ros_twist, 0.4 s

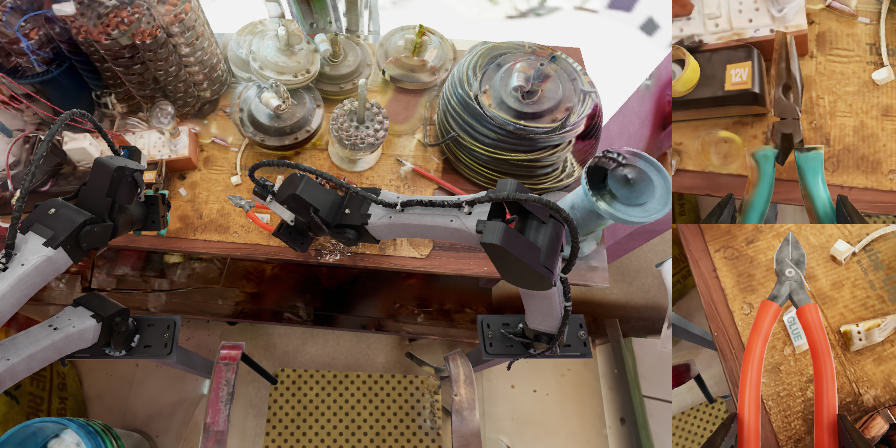R 210 87 87, 30 57 -77, 88 -47 0, 54. L 226 336 133, 56 0 -83, 0 -100 0, 57. Camera -149 -19 909, 40 0 -92, 0 -100 -1

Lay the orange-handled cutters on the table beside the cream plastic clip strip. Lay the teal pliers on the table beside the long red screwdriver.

right_twist: {linear: {x: 0.050, y: 0.094, z: -0.049}, angular: {x: -0.03, y: 0.00, z: -0.11}}
right_gripper: {position: 0.013}
left_twist: {linear: {x: 0.001, y: 0.001, z: 0.001}, angular: {x: 0.01, y: -0.01, z: 0.00}}
left_gripper: {position: 0.017}
